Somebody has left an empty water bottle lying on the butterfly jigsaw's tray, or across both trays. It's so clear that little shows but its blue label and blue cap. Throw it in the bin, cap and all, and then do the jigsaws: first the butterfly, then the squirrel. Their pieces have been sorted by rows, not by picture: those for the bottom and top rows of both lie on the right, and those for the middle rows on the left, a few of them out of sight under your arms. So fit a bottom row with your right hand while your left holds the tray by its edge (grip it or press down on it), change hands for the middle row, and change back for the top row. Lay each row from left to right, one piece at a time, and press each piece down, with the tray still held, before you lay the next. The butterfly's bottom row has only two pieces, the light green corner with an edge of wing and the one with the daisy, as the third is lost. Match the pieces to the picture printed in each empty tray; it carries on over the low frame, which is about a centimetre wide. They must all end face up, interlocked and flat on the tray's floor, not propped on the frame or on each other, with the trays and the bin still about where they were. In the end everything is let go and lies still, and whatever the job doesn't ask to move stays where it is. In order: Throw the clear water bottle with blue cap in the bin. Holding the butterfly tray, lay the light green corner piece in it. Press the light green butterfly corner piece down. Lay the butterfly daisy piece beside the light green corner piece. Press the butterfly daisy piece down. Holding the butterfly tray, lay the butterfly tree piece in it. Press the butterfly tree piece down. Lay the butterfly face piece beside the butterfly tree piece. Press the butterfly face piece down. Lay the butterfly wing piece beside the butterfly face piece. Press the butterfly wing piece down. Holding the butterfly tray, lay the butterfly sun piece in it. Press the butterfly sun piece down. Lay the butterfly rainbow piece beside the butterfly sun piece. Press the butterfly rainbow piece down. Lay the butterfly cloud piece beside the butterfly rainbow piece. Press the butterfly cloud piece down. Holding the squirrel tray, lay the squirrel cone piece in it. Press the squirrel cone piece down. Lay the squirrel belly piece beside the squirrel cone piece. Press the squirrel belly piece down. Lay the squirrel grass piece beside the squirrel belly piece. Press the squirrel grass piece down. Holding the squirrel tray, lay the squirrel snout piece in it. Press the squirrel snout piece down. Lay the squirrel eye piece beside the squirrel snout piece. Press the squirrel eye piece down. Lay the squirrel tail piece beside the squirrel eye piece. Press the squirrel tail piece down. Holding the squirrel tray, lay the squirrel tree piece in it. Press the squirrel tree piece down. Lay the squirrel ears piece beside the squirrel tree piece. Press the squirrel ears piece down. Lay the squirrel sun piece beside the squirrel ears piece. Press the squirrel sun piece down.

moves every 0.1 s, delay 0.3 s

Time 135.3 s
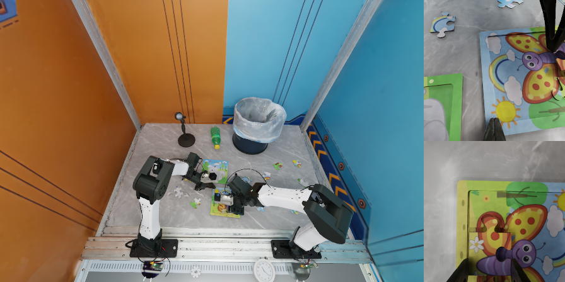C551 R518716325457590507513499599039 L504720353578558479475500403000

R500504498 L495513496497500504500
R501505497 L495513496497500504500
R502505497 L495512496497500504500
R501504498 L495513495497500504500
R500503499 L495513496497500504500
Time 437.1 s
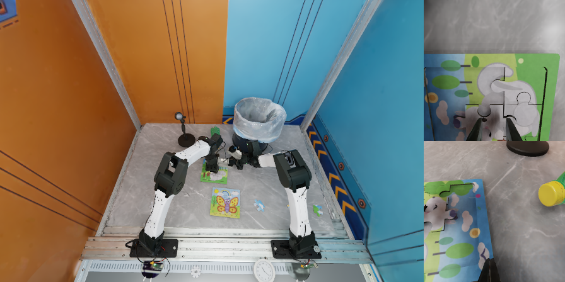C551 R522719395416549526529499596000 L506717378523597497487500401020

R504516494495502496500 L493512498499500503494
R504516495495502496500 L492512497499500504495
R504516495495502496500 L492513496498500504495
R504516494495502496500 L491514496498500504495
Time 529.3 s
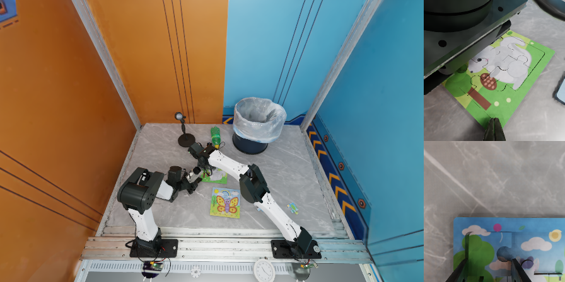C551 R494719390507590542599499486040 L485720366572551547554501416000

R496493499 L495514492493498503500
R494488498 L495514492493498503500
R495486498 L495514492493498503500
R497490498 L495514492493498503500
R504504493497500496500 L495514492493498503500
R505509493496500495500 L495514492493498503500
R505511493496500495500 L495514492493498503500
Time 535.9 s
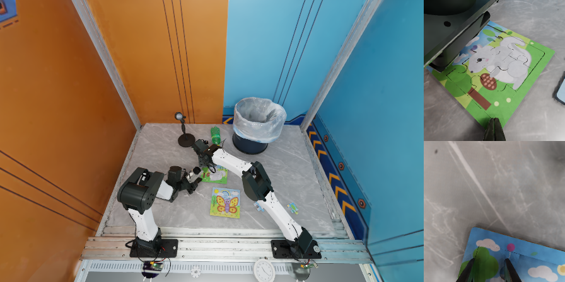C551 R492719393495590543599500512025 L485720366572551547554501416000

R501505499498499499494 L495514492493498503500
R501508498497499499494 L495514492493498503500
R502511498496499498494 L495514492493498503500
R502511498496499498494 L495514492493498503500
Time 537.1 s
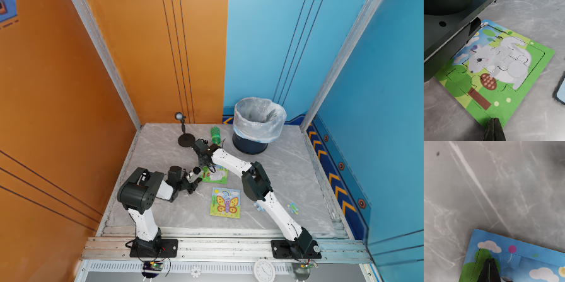C551 R492719394495590543599500512000 L485720366572551547554501416000

R504514495496499498507 L495514492493498503500
R504514495496499498500 L495514492493498503500
R504514495496499498500 L495514492493498503500
R504514495496499498500 L495514492493498503500
R504514495496499498500 L495514492493498503500
R504514495496499498500 L495514492493498503500
R504514495496499498500 L495514492493498503500
R504514495496499498500 L495514492493498503500
R504514495496499498500 L495514492493498503500
R501500498498499500500 L495514492493498503500
R499486501501500502500 L495514492493498503500
R497473504504500504500 L495514492493498503500
R494460506506500506500 L495514492493498503500
R493455507507500507500 L495514492493498503500
R493451507507500507500 L495514492493498503500
R493453507507500507500 L495514492493498503500
R494457507507500507500 L495514492493498503500
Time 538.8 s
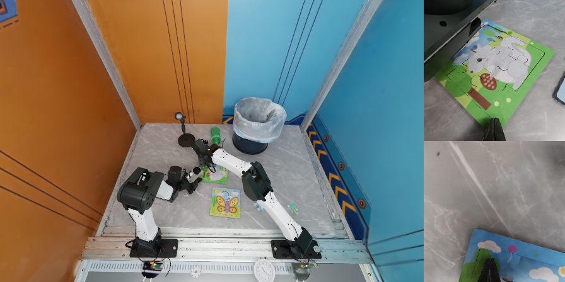C551 R492718394495590544599500512000 L485720366572551547554501416000

R493461507506500506500 L495514492493498503500
R494463507506500506500 L495514492493498503500
R494465507506500506500 L495514492493498503500
R494465507506500506500 L495514492493498503500
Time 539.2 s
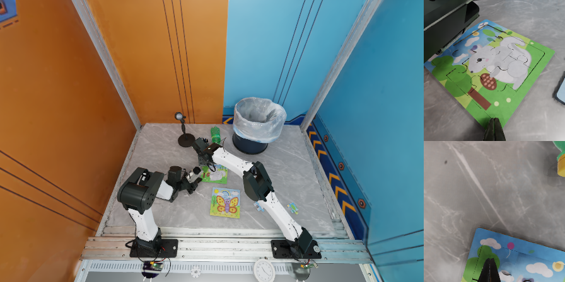C551 R491715394494589545599501512000 L485720366572551547554501416000

R500461501506499505540 L495514492493498503500
R506462495505498504540 L495514492493498503500
R519466482503497502538 L495514492493498503500
R528471474502495501517 L495514492493498503500
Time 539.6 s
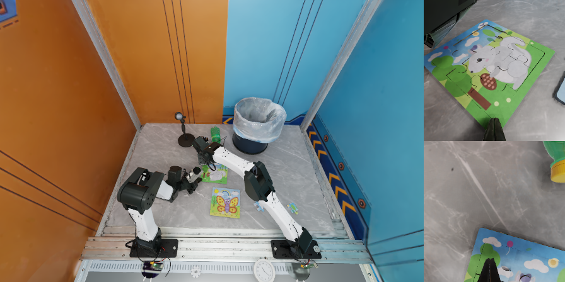C551 R491709394491588547599503513017 L485720366572551547554501416000

R532483471501495500509 L495514492493498503500
R529491475502494501500 L495514492493498503500
R527498478503494501500 L495514492493498503500
R516504486502495501500 L495514492493498503500
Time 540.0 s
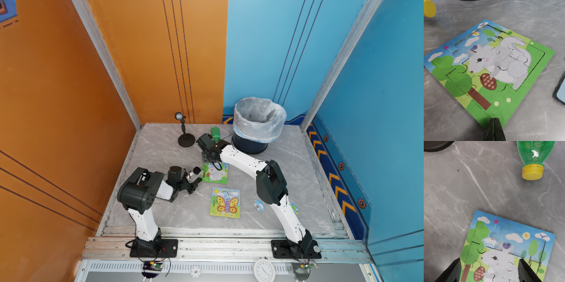C551 R500697385489587548599503516054 L485720366572551547554501416000

R516506486502495501500 L495514492493498503500
R518507484503495502500 L495514492493498503500
R527510476502495500500 L495514492493498503500
R518505484502496501500 L495514492493498503500
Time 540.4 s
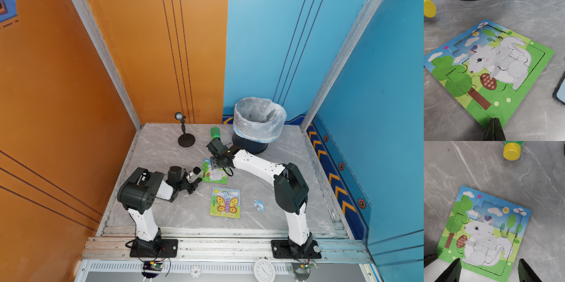C551 R508695378487586549598503521054 L485720366572551547554501416000

R516503486503495502500 L495514492493498503500
R519508483503495502500 L495514492493498503500
R528514475501494500500 L495514492493498503500
R519510483501496500500 L495514492493498503500
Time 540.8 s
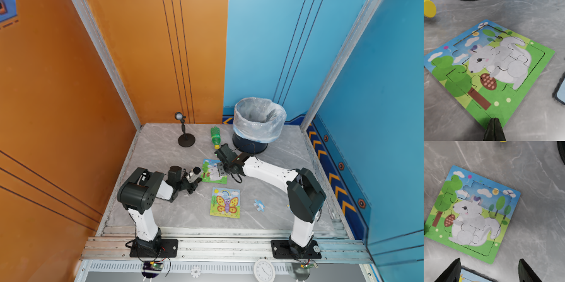C551 R516695370485585550597503525054 L485720366572551547554501416000

R516508485502495501500 L495514492493498503500
R518510482502495501500 L495514492493498503500
R528515474500494500500 L495514492493498503500
R520511482500496500500 L495514492493498503500
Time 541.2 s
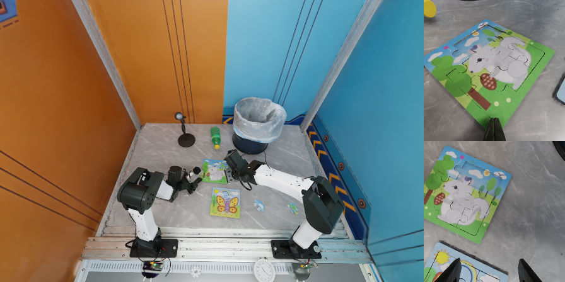C551 R524697362483585550596502529054 L485720366572551547554501416000

R518511484501496500500 L495514492493498503500
R519514481501495500500 L495514492493498503500
R528519473500494499500 L495514492493498503500
R520514481500495499500 L495514492493498503500
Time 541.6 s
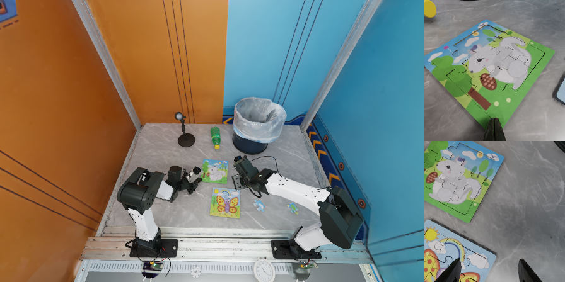C551 R533698354481584551594502533054 L485720366572551547554501416000

R518513482501495500500 L495514492493498503500
R520515480500495500500 L495514492493498503500
R528521472499494499500 L495514492493498503500
R520516480499495499500 L495514492493498503500
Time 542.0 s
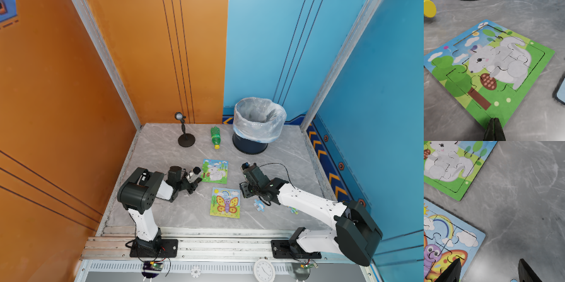C551 R541700347478583551593501537054 L485720366572551547554501416000

R519518480499495498500 L495514492493498503500
R521523477498494497500 L495514492493498503500
R527528472498494497500 L495514492493498503500
R521523478497495498500 L495514492493498503500
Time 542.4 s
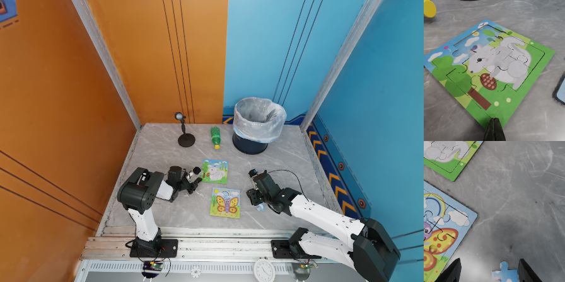C551 R548702339476582552591501540054 L485720366572551547554501416000

R516522481497495498500 L495514492493498503500
R513523483496495497500 L495514492493498503500
R514525482496496497500 L495514492493498503500
R512522484496496497500 L495514492493498503500
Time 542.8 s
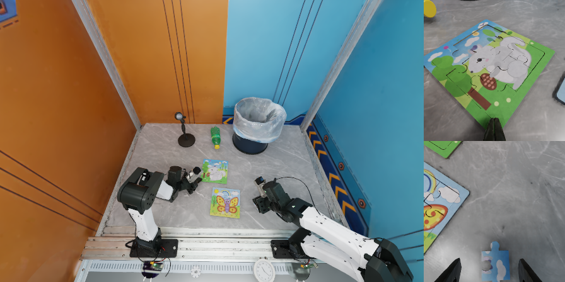C551 R556706333474581553590501543054 L485720366572551547554501416000

R508518488496497498500 L495514492493498503500
R504518491495498498500 L495514492493498503500
R502520493495498498500 L495514492493498503500
R501521494495499498500 L495514492493498503500
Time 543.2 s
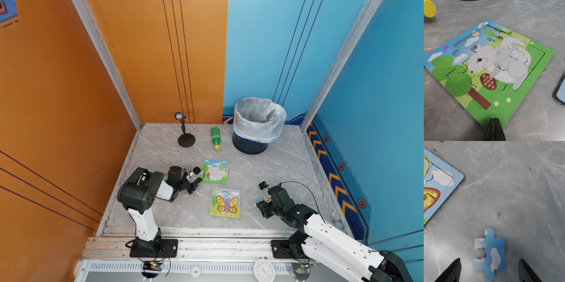C551 R559710329474580553589499545054 L485720366572551547554501416000

R500519496497499499500 L495514492493498503500
R499517498 L495514492493498503500
R499517499 L495514492493498503500
R499515499 L495514492493498503500
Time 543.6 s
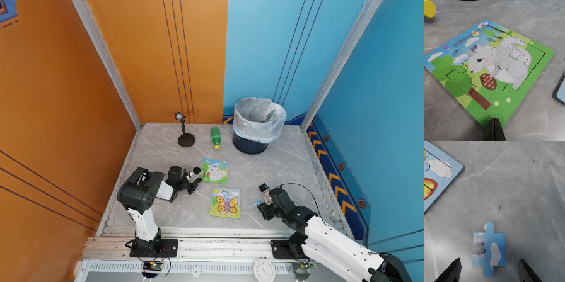C551 R560713328474581552589499546054 L485720366572551547554501416000

R499512499 L495514492493498503500
R499509499 L495514492493498503500
R499509499 L495514492493498503500
R499509498 L495514492493498503500
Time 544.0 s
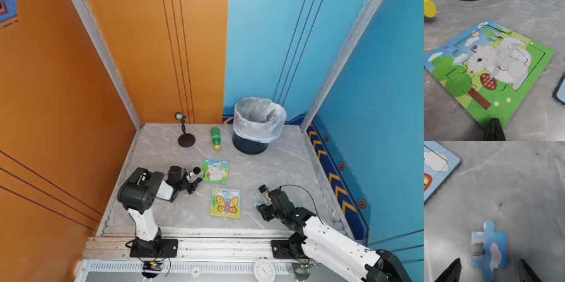C551 R560715328474581552589499546054 L485720366572551547554501416000

R500510498497499499500 L495514492493498503500
R500508498 L495514492493498503500
R499504499 L495514492493498503500
L495514492493498503500
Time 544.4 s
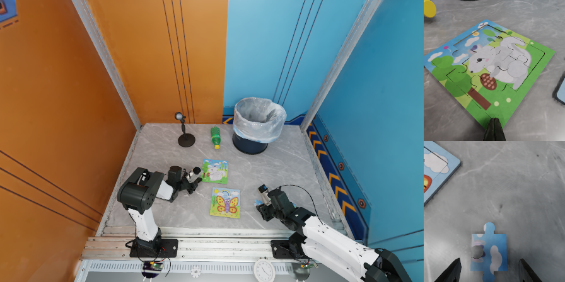C551 R560716328474582551589499546054 L485720366572551547554501416000

L495514492493498503500
L495514492493498503500
L495514492493498503500
L495514492493498503500
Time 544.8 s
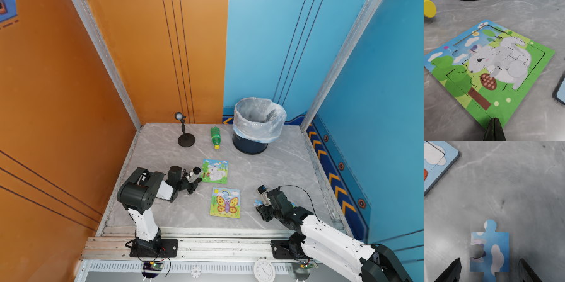C551 R560717328474583550588500547054 L485720366572551547554501416000

L495514492493498503500
R501503498 L495514492493498503500
R501506498 L495514492493498503500
R501507498 L495514492493498503500
R500505500 L495514492493498503500
R499502502 L495514492493498503500
R499502502 L495514492493498503500
R499502502 L495514492493498503500
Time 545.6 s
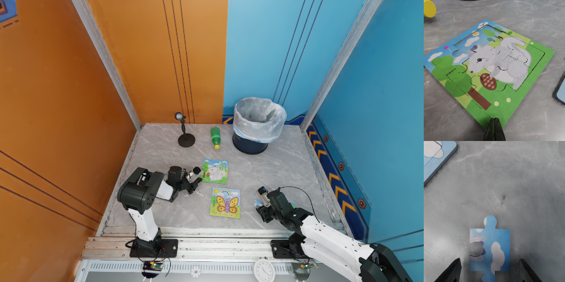C551 R560719327474583549588500547054 L485720366572551547554501416000

R499501502 L495514492493498503500
R499500502 L495514492493498503500
L495514492493498503500
L495514492493498503500
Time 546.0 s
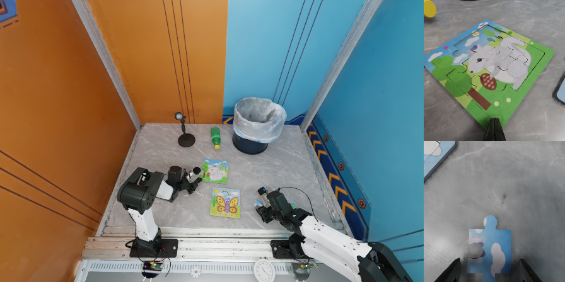C551 R560720327474583550588500547054 L485720366572551547554501416000

L495514492493498503500
L495514492493498503500
L495514492493498503500
L495514492493498503500
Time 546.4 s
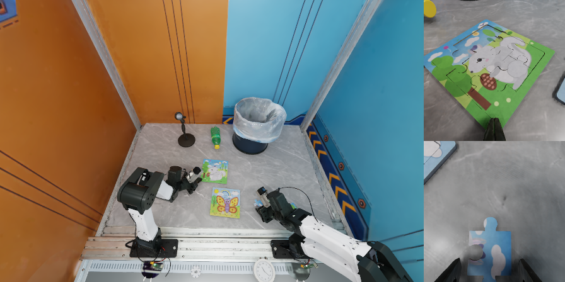C551 R560720328474582550588500547054 L485720366572551547554501416000

L495514492493498503500
L495514492493498503500
L495514492493498503500
L495514492493498503500
L495514492493498503500
L495514492493498503500
R500500500500500500495 L495514492493498503500
R500500500500500500495 L495514492493498503500
R500500500500500500494 L495514492493498503500
R500500500500500500494 L495514492493498503500
R500500500500500500494 L495514492493498503500
R500500500500500500494 L495514492493498503500
R500500500500500500494 L495514492493498503500
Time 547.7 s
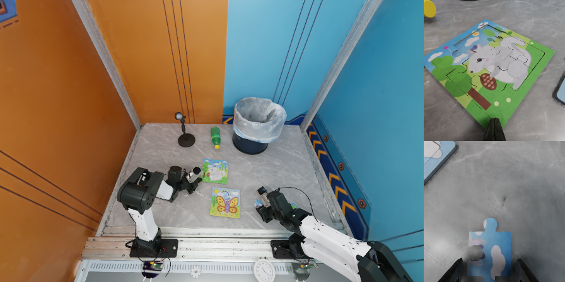C551 R560720328474582550588500547047 L485720366572551547554501416000

R500500500500500500494 L495514492493498503500
L495514492493498503500
L495514492493498503500
L495514492493498503500
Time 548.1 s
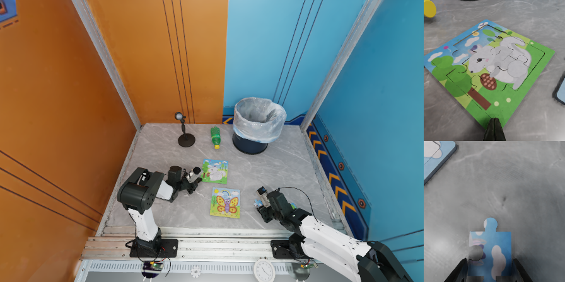C551 R560720328474582550588500547041 L485720366572551547554501416000

L495514492493498503500
R500491500505500503495 L495514492493498503500
R500481499510500506507 L495514492493498503500
R501475498508500505500 L495514492493498503500
R501473498504500502500 L495514492493498503500
R496483503497497498500 L495514492493498503500
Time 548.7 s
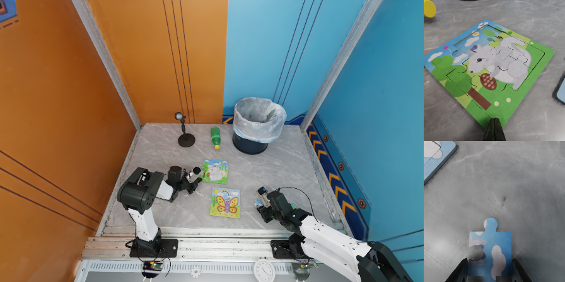C551 R560718328471580554588500547041 L485720366572551547554501416000

R490486510496494497500 L495514492493498503500
R481486521497490497500 L495514492493498503500
R473483530499486499500 L495514492493498503500
R471479531502486501500 L495514492493498503500
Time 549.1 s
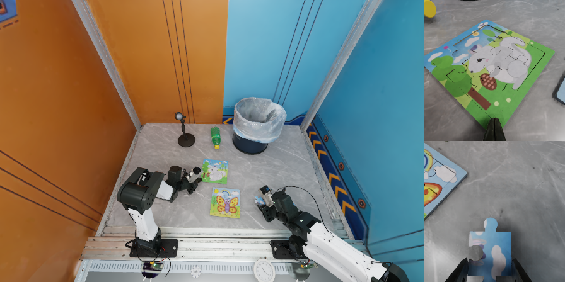C551 R559712329469577555588500548041 L485720366572551547554501416000

R467476535504485503500 L495514492493498503500
R465477535504484502500 L495514492493498503500
R465479537503484502500 L495514492493498503500
R465481537503483501500 L495514492493498503500
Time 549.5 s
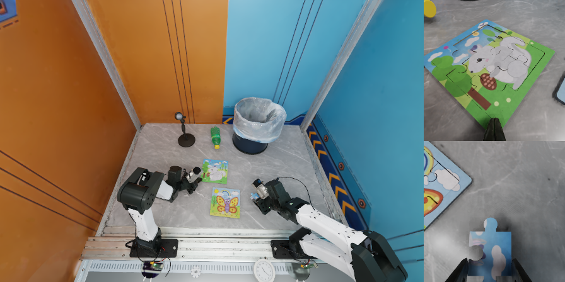C551 R554712336467583546582501558041 L485720366572551547554501416000

R465483536503482501500 L495514492493498503500
R466485534502482501500 L495514492493498503500
R466487534501482500500 L495514492493498503500
R467488533501482500500 L495514492493498503500
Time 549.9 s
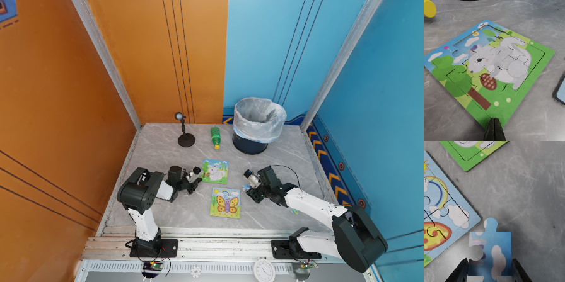C551 R544709347461583540572500569041 L485720366572551547554501416000

R469490529500482499500 L495514492493498503500
R470493527499482499500 L495514492493498503500
R470495525498482499500 L495514492493498503500
R471497524497483499500 L495514492493498503500
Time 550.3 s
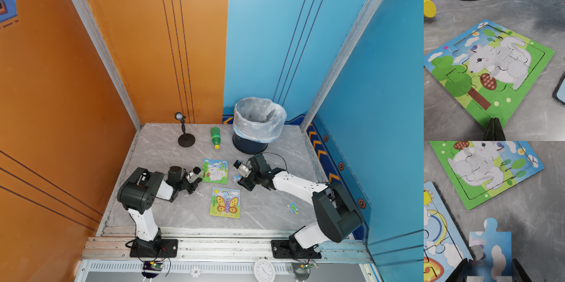C551 R534706360455582535560499580041 L485720366572551547554501416000

R471498524497482499500 L495514492493498503500
R471499523497482499500 L495514492493498503500
R472500522497482499500 L495514492493498503500
R473501521497482499500 L495514492493498503500
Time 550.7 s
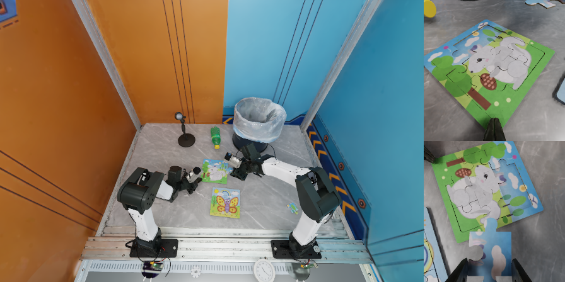C551 R525705372451583528546498589041 L485720366572551547554501416000

R473502520496482499500 L495514492493498503500
R474503518496482500500 L495514492493498503500
R475505516496483499500 L495514492493498503500
R479507511495484499500 L495514492493498503500
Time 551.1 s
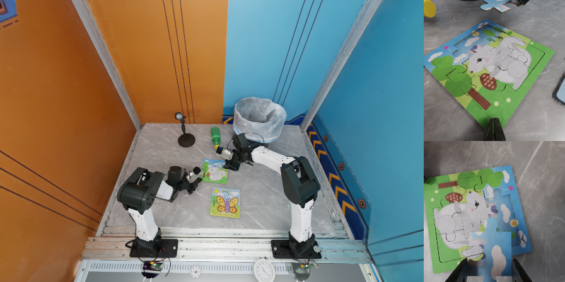C551 R515705384448583521531496595041 L485720366572551547554501416000

R485506503494488499500 L495514492493498503500
R492512493494492499500 L495514492493498503500
R497516486494495499500 L495514492493498503500
R498514486494496500500 L495514492493498503500
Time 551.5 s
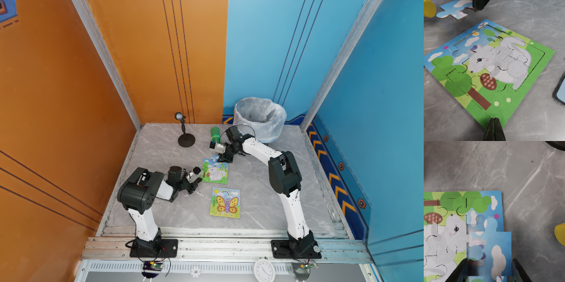C551 R508707393445582514517494598041 L485720366572551547554501416000

R497517487495497500500 L495514492493498503500
R496517489495498500500 L495514492493498503500
R495516490496498500500 L495514492493498503500
R495515491496498500500 L495514492493498503500
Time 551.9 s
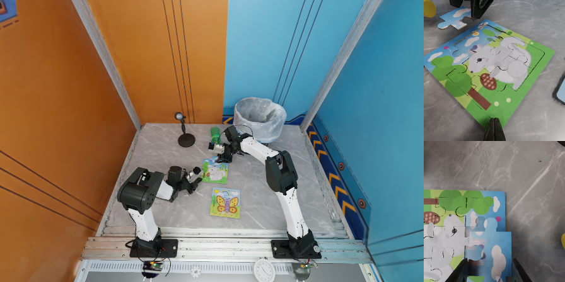C551 R508710392445583511514496599041 L485720366572551547554501416000

R495515491496498501500 L495514492493498503500
R496513491496498500500 L495514492493498503500
R495513490496498500500 L495514492493498503500
R495512491496498500500 L495514492493498503500
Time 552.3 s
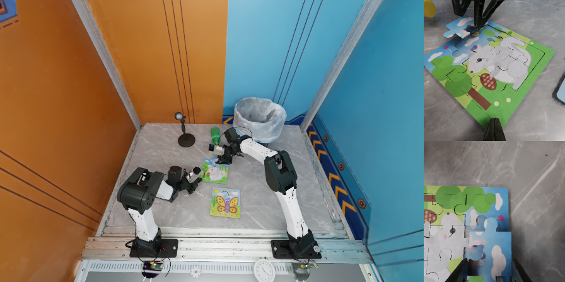C551 R508713392446583511514496599041 L485720366572551547554501416000

R496511491496499500500 L495514492493498503500
R496510491496499500500 L495514492493498503500
R497508490496499500500 L495514492493498503500
R496507491496499500500 L495514492493498503500
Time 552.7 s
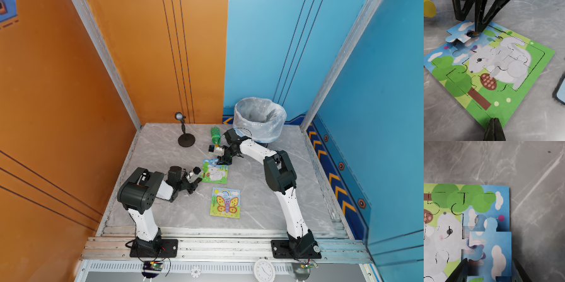C551 R508715392445583511514496599041 L485720366572551547554501416000

R496506491496499500500 L495514492493498503500
R496505491496499500500 L495514492493498503500
R497505491496499500500 L495514492493498503500
R497504492496499500500 L495514492493498503500
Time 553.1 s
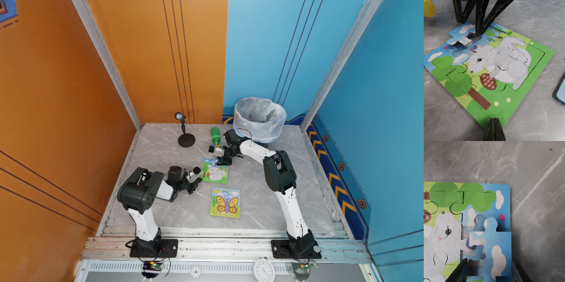C551 R508716392445583511514496599041 L485720366572551547554501416000

R498503493496499500500 L495514492493498503500
R500502495 L495514492493498503500
L495514492493498503500
R500497501 L495514492493498503500
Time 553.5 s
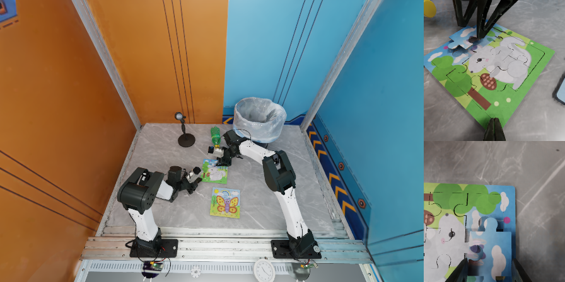C551 R507717390445583508513498599041 L485720366572551547554501416000

R500496502 L495514492493498503500
R499496503 L495514492493498503500
R499496503 L495514492493498503500
R499497503 L495514492493498503500
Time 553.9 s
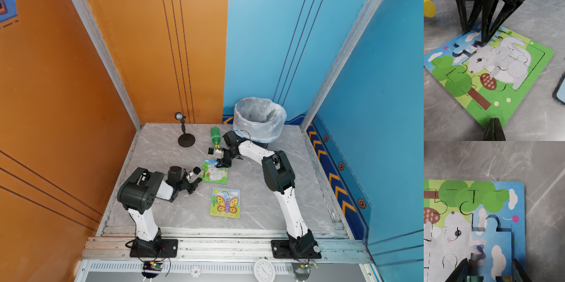C551 R507718389446584506513501599041 L485720366572551547554501416000

R500498502 L495514492493498503500
R500499502 L495514492493498503500
R500499502 L495514492493498503500
L495514492493498503500
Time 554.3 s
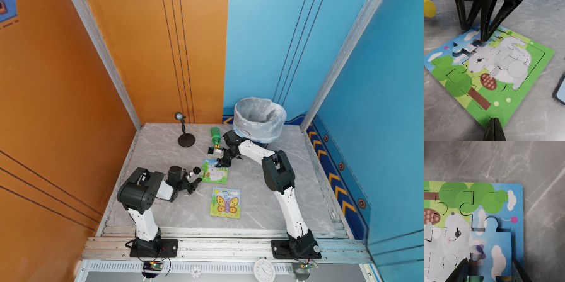C551 R507717390445583507513500599041 L485720366572551547554501416000

L495514492493498503500
L495514492493498503500
R499500500 L495514492493498503500
R498501500499501500500 L495514492493498503500
R499502500 L495514492493498503500
R499503500 L495514492493498503500
R500505499 L495514492493498503500
R500505499 L495514492493498503500
R500505499 L495514492493498503500
R500505499 L495514492493498503500
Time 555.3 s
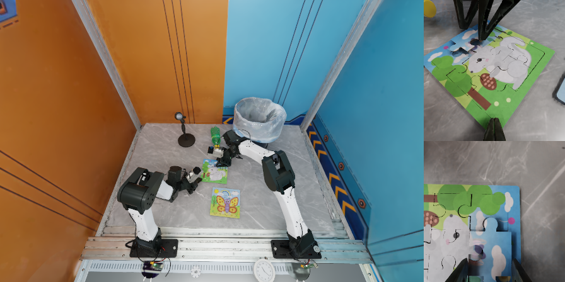C551 R507717390445583507514501599041 L485720366572551547554501416000

R500505499 L495514492493498503500
R500505499 L495514492493498503500
R500505499 L495514492493498503500
R500505499 L495514492493498503500
R500504498 L495514492493498503500
R500503498 L495514492493498503500
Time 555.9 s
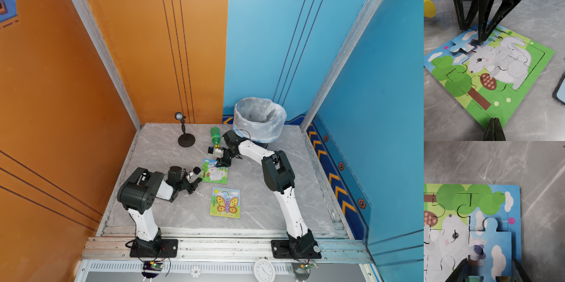C551 R507717390445583507514501599041 L485720366572551547554501416000

R501502498 L495514492493498503500
R501502498 L495514492493498503500
R500501498 L495514492493498503500
L495514492493498503500
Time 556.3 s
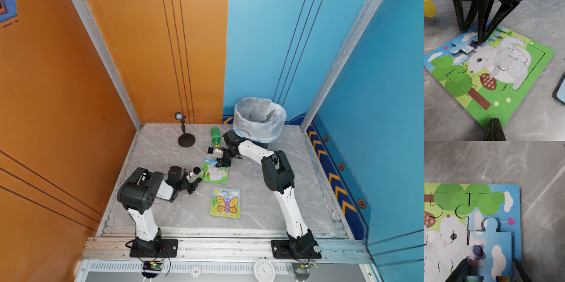C551 R507718390445583507514501599041 L485720366572551547554501416000

L495514492493498503500
L495514492493498503500
L495514492493498503500
L495514492493498503500
L495514492493498503500
R502496500 L495514492493498503500
R503492501 L495514492493498503500
R503490501 L495514492493498503500
R503489502 L495514492493498503500
R501489503 L495514492493498503500
